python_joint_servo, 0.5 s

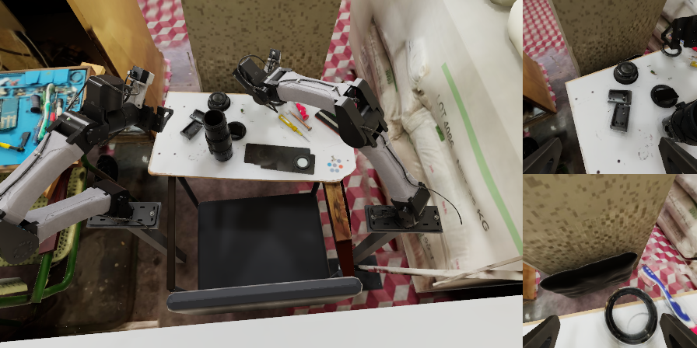R joints 53 139 118 -39 42 56, 428 -19 77, 75 -10 -65, -21 -97 -9, 92. L joints -27 44 43 -36 -1 -1, 246 292 199, 71 -34 -62, -43 -90 0, 91. Camera -289 -25 908, 43 3 -90, 2 -100 -2
right.servo_j([0.932, 2.425, 2.066, -0.674, 0.732, 0.977])
right.gripper.move(0.092)
left.servo_j([-0.479, 0.776, 0.747, -0.622, -0.013, -0.025])
left.gripper.move(0.091)

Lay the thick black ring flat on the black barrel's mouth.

right.servo_j([0.922, 2.478, 2.096, -0.793, 0.767, 1.024])
left.servo_j([-0.472, 0.787, 0.772, -0.670, -0.009, -0.016])
left.gripper.move(0.092)
